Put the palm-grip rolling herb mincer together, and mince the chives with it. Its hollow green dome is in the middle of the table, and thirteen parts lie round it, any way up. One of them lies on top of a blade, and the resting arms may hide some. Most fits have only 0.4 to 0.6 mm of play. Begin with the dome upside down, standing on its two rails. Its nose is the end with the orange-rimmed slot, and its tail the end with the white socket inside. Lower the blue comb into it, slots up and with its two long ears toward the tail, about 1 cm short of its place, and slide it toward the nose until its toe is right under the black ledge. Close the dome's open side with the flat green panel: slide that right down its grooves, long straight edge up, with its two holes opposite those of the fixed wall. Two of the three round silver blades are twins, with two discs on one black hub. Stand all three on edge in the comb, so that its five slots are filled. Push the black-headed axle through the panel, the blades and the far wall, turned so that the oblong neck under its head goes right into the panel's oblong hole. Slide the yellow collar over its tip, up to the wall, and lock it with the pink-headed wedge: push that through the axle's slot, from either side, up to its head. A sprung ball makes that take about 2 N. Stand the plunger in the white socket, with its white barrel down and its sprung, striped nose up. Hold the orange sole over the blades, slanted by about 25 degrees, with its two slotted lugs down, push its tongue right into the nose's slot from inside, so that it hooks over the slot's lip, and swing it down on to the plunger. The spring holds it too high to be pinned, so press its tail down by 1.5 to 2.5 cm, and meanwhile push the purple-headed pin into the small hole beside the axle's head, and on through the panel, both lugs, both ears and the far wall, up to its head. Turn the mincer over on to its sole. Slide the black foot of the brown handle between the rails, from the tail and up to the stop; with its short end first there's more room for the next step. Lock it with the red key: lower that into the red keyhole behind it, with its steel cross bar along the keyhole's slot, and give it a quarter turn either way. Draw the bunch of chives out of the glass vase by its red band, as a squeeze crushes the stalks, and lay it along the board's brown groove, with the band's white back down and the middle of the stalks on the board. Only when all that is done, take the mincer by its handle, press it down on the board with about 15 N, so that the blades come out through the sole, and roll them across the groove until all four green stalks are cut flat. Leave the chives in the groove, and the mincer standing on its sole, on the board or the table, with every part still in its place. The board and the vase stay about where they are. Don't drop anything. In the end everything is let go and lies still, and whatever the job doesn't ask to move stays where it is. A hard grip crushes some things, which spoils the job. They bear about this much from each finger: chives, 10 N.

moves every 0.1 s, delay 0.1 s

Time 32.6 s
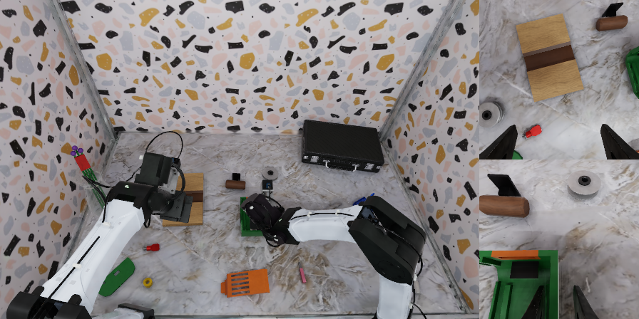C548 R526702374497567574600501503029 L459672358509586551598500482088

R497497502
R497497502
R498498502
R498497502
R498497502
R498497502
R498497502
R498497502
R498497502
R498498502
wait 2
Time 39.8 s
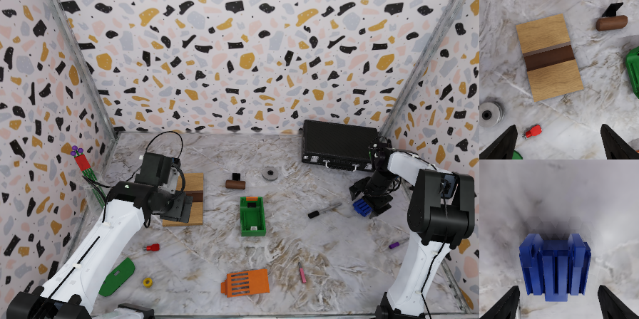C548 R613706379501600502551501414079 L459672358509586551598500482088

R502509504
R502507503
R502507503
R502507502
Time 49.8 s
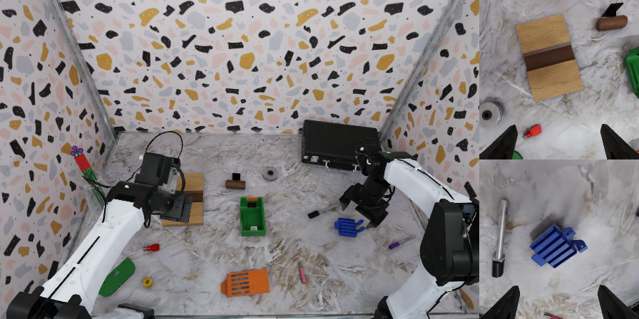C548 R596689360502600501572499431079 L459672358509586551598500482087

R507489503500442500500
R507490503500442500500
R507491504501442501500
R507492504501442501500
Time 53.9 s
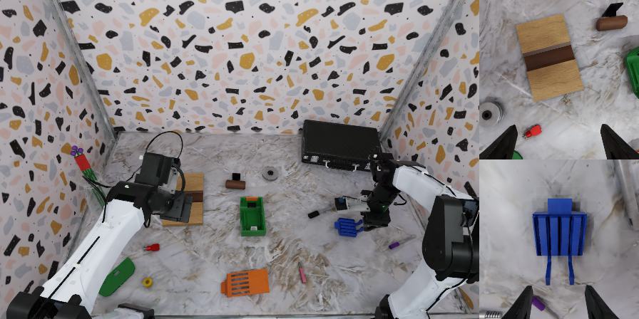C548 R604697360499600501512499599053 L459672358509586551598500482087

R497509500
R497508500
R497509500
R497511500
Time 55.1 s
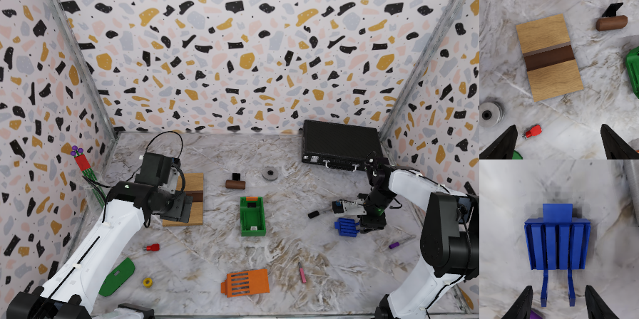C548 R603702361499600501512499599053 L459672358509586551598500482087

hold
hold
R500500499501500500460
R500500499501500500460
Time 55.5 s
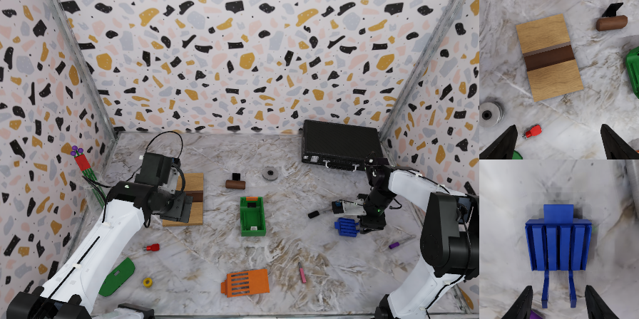C548 R603702361499600501512499599043 L459672358509586551598500482087

R500499500501500500467
R500499500501500500471
R500499500501500500470
R500499500501500500470
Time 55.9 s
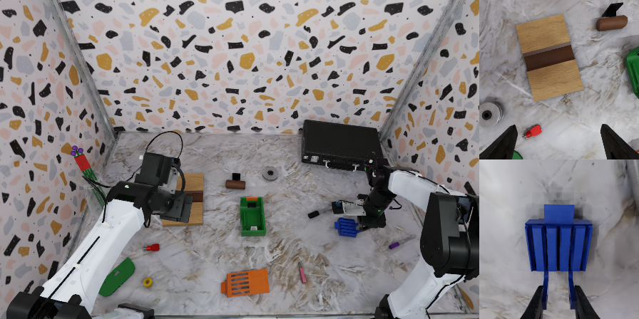C548 R603702361499600502513499599030 L459672358509586551598500482087

hold
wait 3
R500487500
R500476500
R501452500
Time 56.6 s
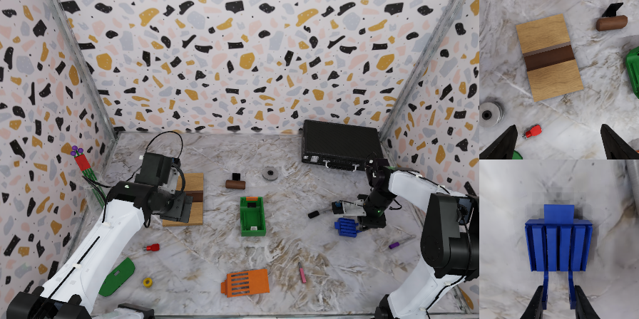C548 R603702360499600501513499599030 L459672358509586551598500482087

R502430504
R494416508502504500490
R485415505500507500490
R468439506497517501490
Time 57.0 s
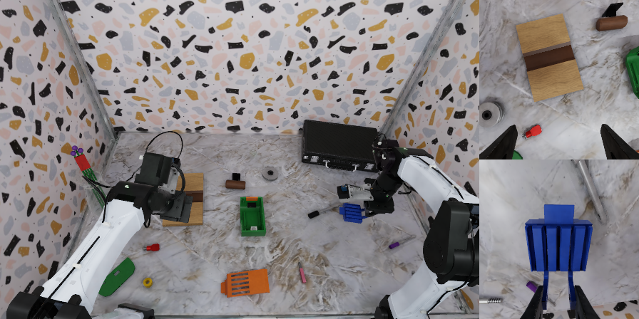C548 R602683365500600507514493599030 L459672358509586551598500482087

R455462510495525502490
R446486513493531503490
R444496517494536503490
R443496517497538503490
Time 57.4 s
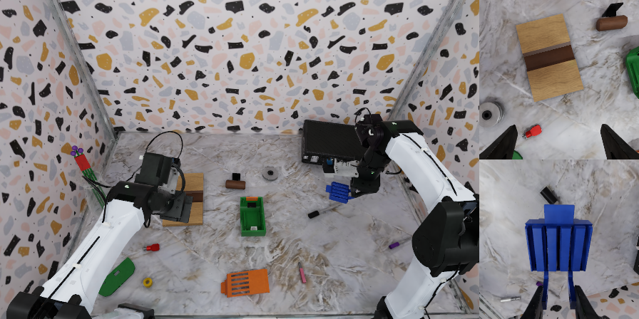C548 R586670371498600507531494595030 L459672358509586551598500482087

R442492517500539503490
R440492515502539503490
R438494512501539504490
R437497507501538504490
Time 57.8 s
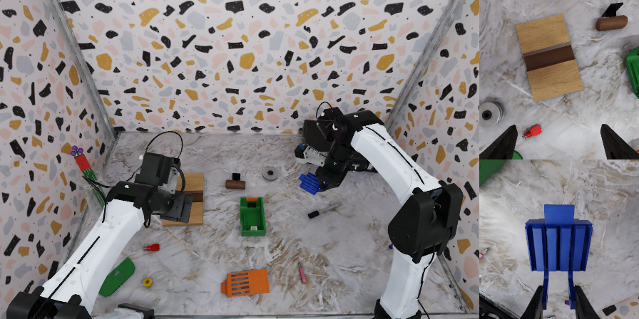C548 R562668376496600508563496578030 L459672358509586551598500482087

R437499504501538504490
R437500499500538504490
R437500497501538505490
R438501492501537505490
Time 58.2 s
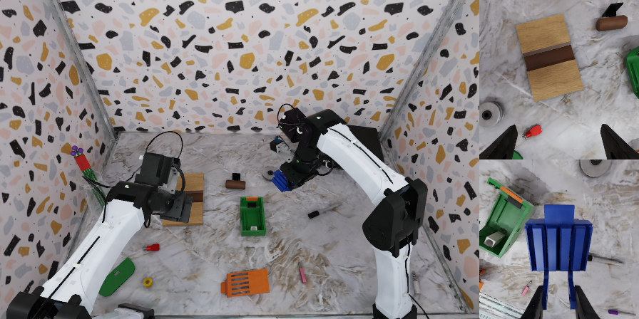C548 R539668375494599509584500555030 L459672358509586551598500482087

R439503488500537505490
R441505483499536505490
R442508480499536504490
R464523475496531498490
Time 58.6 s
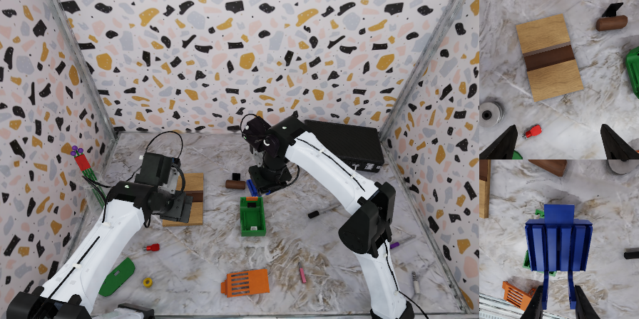C548 R521670368491599510595506531030 L459672358509586551598500482087

R483536472493527493490
R504538479493519491490
R514532489495513491490
R510513501501508496490
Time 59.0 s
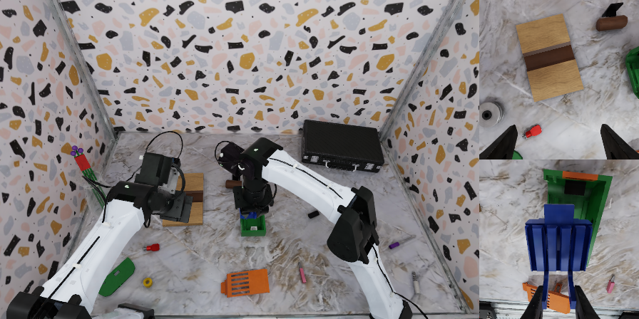C548 R516684354503600498600498509030 L459672358509586551598500482087

R503498507504504500490
R499490511506503502490
R499488510506502502490
R500488510506501502490
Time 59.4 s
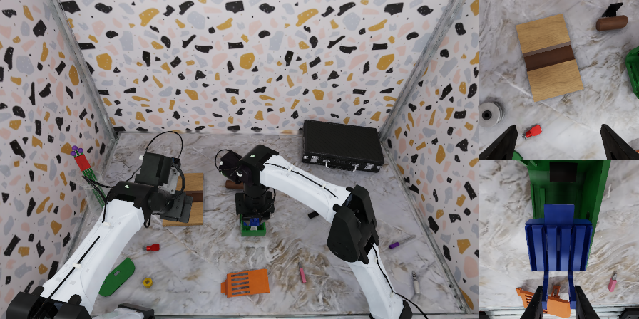C548 R516686354504600496600496506030 L459672358509586551598500482087

R500488510506501502490
R501488509506501502490
R501489508505501501490
R501492506504500501490
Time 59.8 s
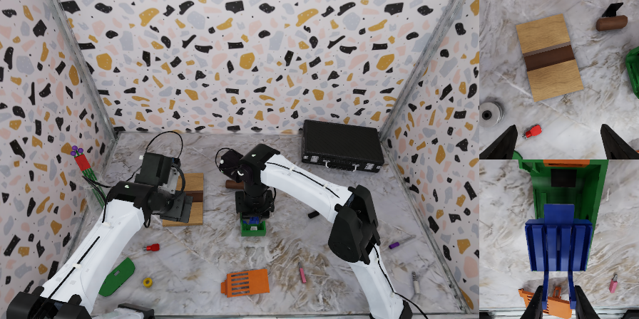C548 R516685355503600499600497505030 L459672358509586551598500482087

R501497504
hold
hold
R500502499
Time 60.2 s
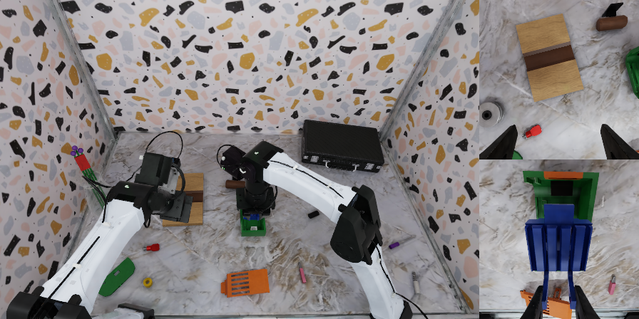C548 R516683357502600502600498505030 L459672358509586551598500482087

R500502499
R500502499
R500502499
R500502498
R500502498
R501502499
R501501499
R500501499
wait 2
R502505501
R503510502
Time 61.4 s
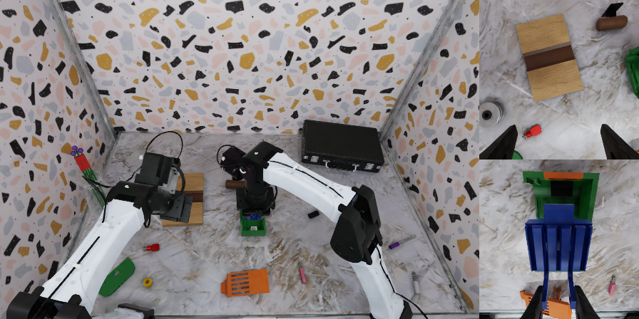C548 R516683357502600502600498505030 L459672358509586551598500482087

R503514503499500501490
R501513504
R499507505
R497505504501501503490
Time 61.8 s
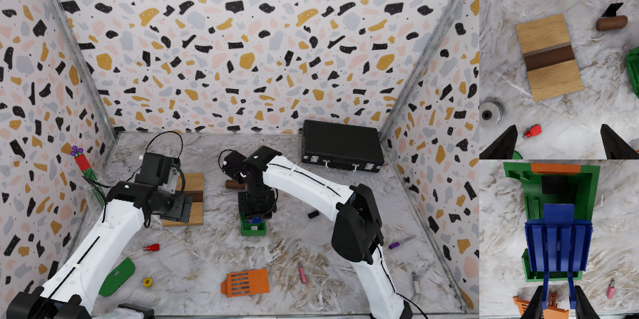C548 R518688357504600501600496505030 L459672358509586551598500482087

R497508503
R498511502
R497511502
R498514502
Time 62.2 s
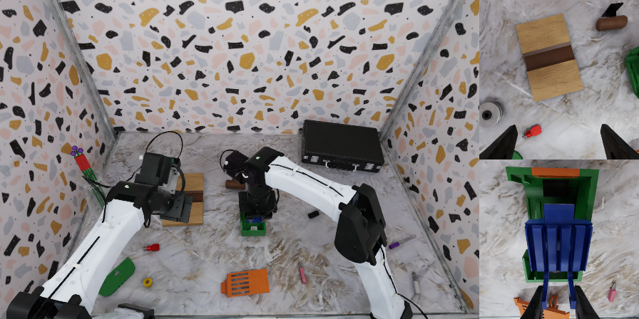C548 R518688357502600502600498505030 L459672358509586551598500482087

R498517502
R499519502
R498519501
R495518502
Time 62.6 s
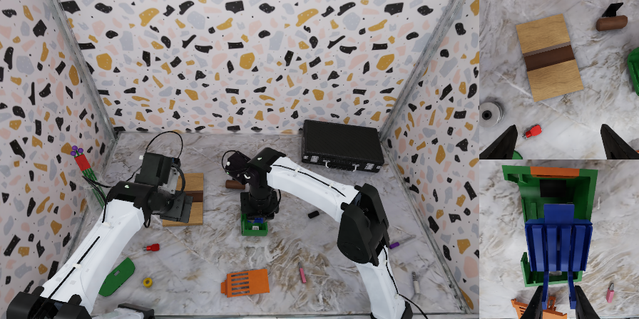C548 R520688357503600503600496505030 L459672358509586551598500482087

R493517502
R491516502498500502490
R491516502498500502490
R491516502498500502490
R491516502498500502490
R491516502498500502490
R491516502
R492516502
R491516502498500502490
R491516502498500502490
R491516502
R491516502498500502490
R491516502498500502490
R491516502498500502490
R491516502498500502490
R491516502498500502490
R491516502498500502490
R492516502
R492516502498500502490
R492516502
R491516502498500502490
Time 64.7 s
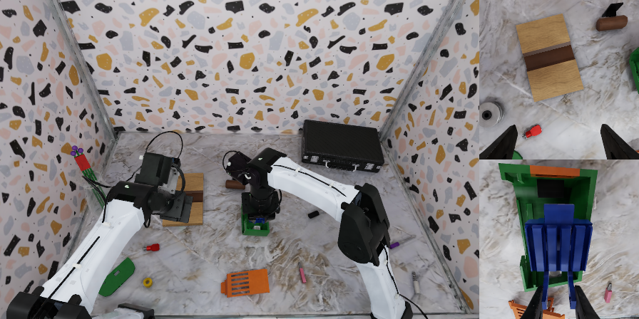C548 R521688357504600503600496504030 L459672358509586551598500482087

R490515501498499503490
R490515502498499503490
R490515502498499503490
R490514502499499503490
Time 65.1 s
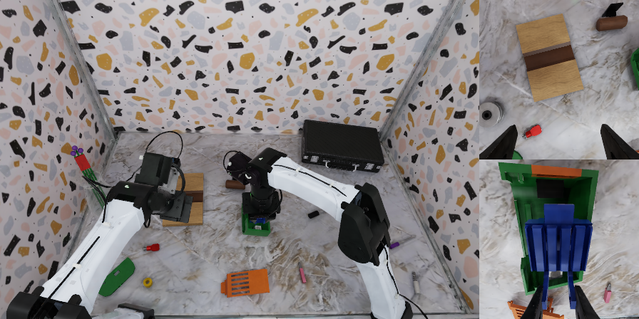C548 R521689357503600503600497504030 L459672358509586551598500482087

R494511500
R502505497
R504499497
R504497497
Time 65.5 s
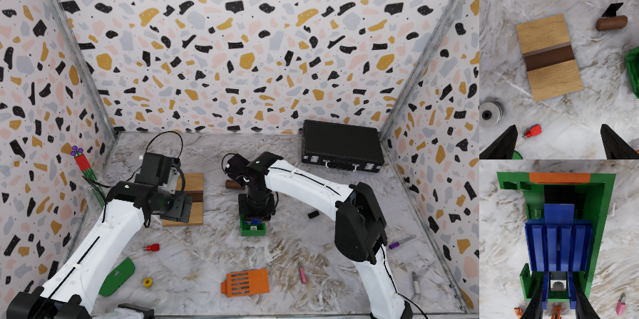C548 R517693358499600502600501504030 L459672358509586551598500482087

R504497498
R504497498
R503497498
R503497499
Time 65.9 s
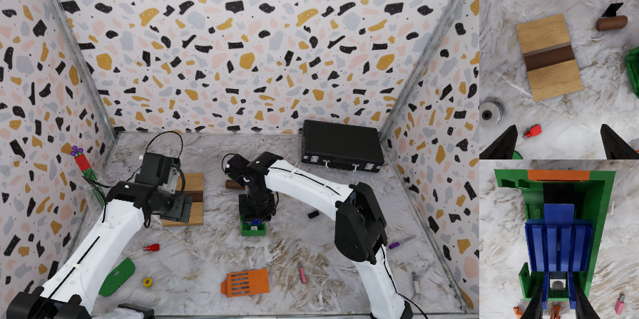C548 R518693358500600501600500504030 L459672358509586551598500482087

R502497500
R501497501
R500497501
R499498502
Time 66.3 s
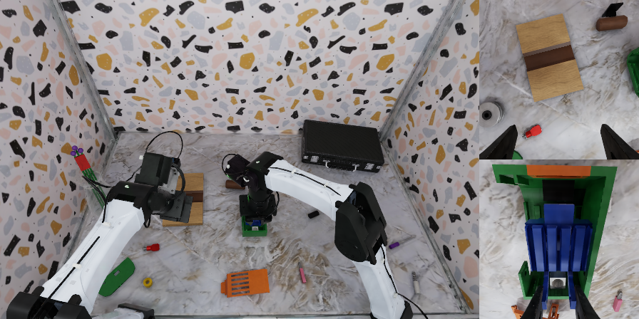C548 R519693357501600500600499504030 L459672358509586551598500482087

R499498502
R499498502
R499499502
hold
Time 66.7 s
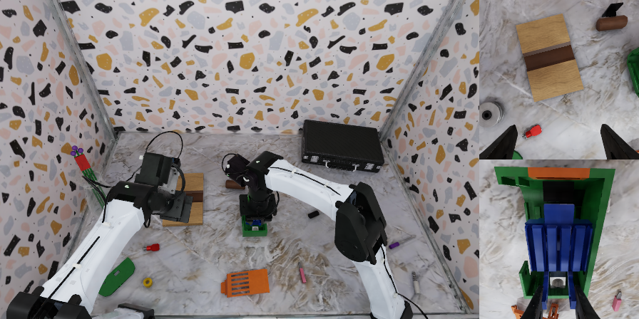C548 R519693358501600501600499505030 L459672358509586551598500482087

hold
R498499498
R497500495
R496500494
R497500494
R499500496
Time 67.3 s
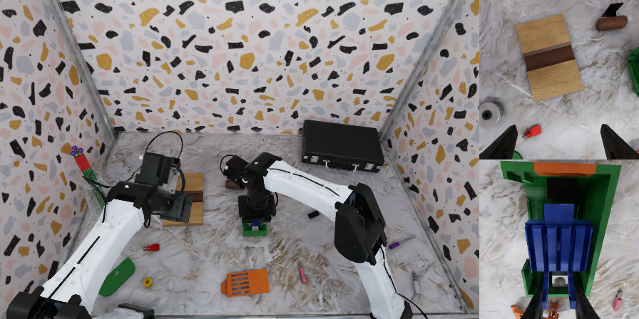C548 R518693357502600502600498506030 L459672358509586551598500482087

hold
hold
hold
hold
hold
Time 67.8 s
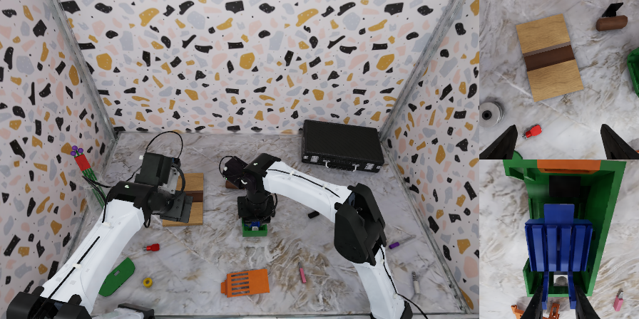C548 R518693356502600502600498506030 L459672358509586551598500482087

R501498498
R501497498
R500497498
R500497498
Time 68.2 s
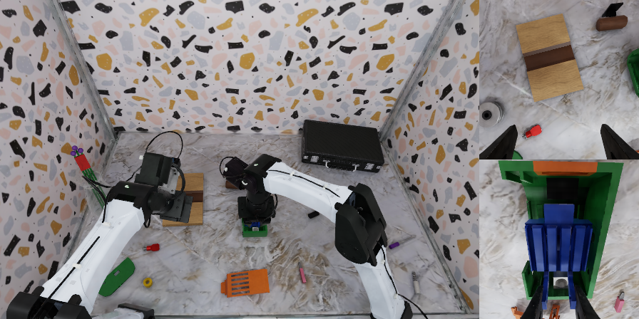C548 R518693356502600502600498505030 L459672358509586551598500482087

R500498498
R500498499
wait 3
R503502501
R505504503
R505508503
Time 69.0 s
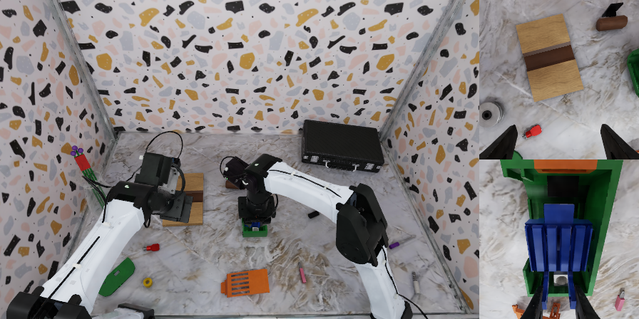C548 R518693356501600502600499505030 L459672358509586551598500482087

R504512503501499500490
R503511503
R501511503
R499508505
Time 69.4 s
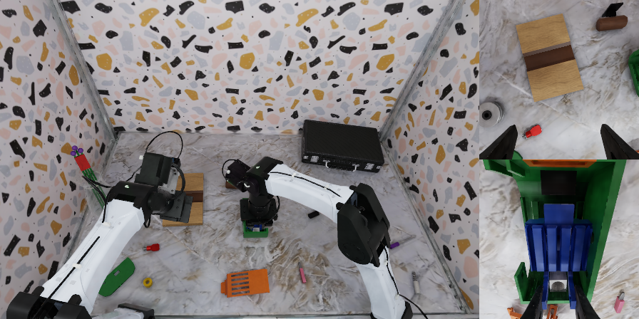C548 R519695355502600501600498504030 L459672358509586551598500482087

R498509506
R498510506
R498511506
R498509506
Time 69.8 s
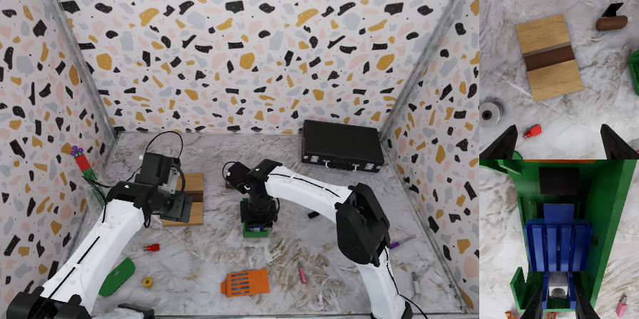C548 R519697355502600501600498504030 L459672358509586551598500482087

R498507506
R498505506
R499505505
R499505505
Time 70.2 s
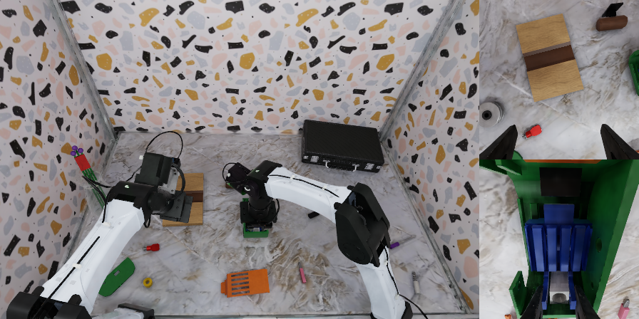C548 R519698355501600501600499504030 L459672358509586551598500482087

R499504505
R499503505
R499503504
R499503503
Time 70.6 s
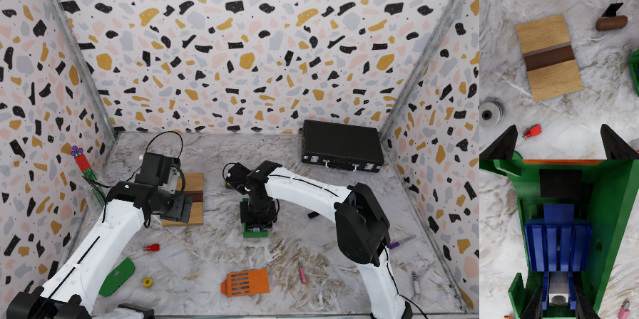C548 R519699356501600502600499505030 L459672358509586551598500482087

R500503502
R500503501
R501503501
R501502500
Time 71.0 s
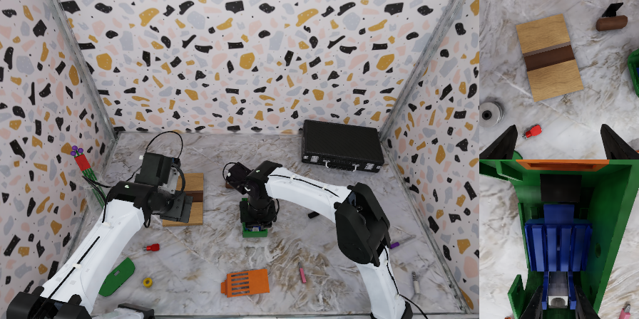C548 R519699356500600503600500506030 L459672358509586551598500482087

R501502500
R501502500
R501502500
R501502500
R501502500
R501502500
R501502500
R500503503
R500503505498501500490
R499502505
R499502507
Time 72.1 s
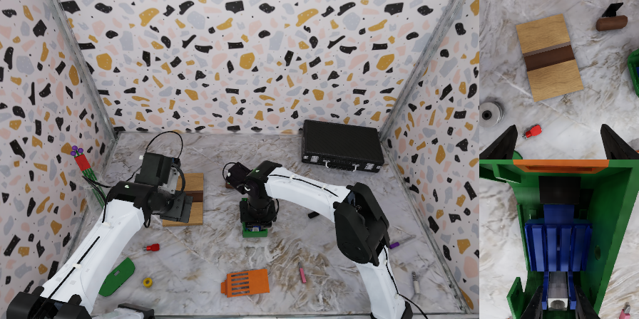C548 R519699357500600503600499505030 L459672358509586551598500482087

R499502508
R499502506
R499502505
R499502503
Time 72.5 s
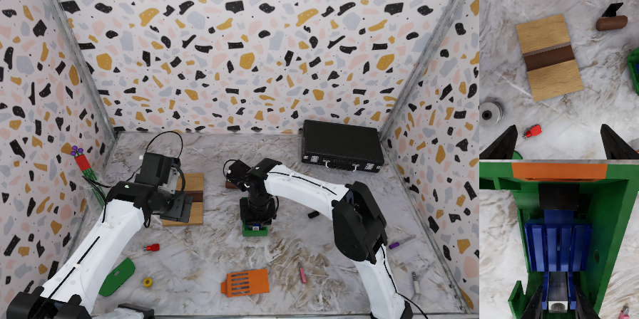C548 R519699359501600502600499505030 L459672358509586551598500482087

R498502502
R499502502
R499502501
R499502501
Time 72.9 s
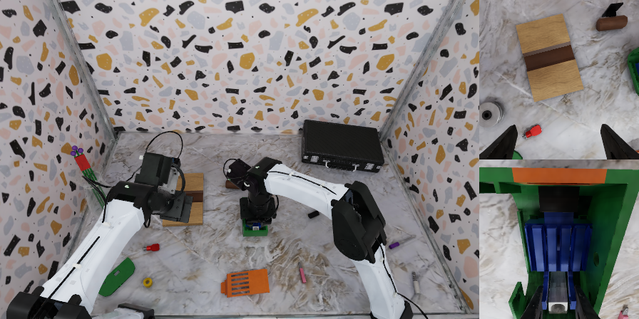C548 R519699359500600502600499505030 L459672358509586551598500482087

R499502501
R499502501
R499502500
R499502500
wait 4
R500502502
R500502505
R500502505
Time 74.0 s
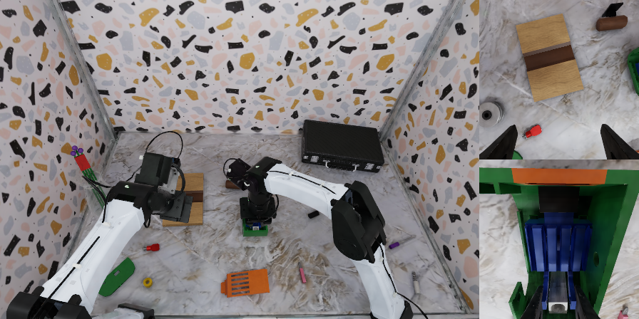C548 R519699359501600501600499505030 L459672358509586551598500482087

R500502503
R501502501
R501502501
R501502500
R501502500
R501502500
R501502500
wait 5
R501501501
R500501502498499499490
R500501504
